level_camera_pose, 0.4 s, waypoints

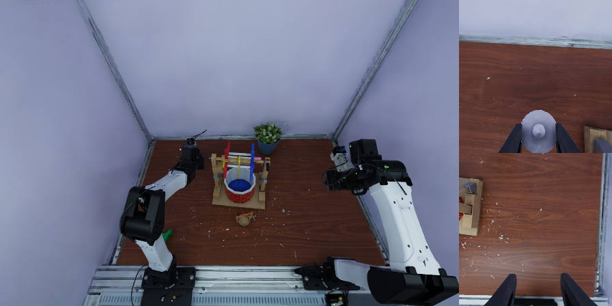R 366 627 366, 0 92 40, 100 0 1, 49. L -189 761 594, -4 60 80, 100 -1 6, 35. Camera 895, -2 77 64, 100 3 0
R592657342500592540600500501049 L453690398496560580600499506035

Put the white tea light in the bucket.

R592657342500592540600500501050 L455674359482566573597499525000
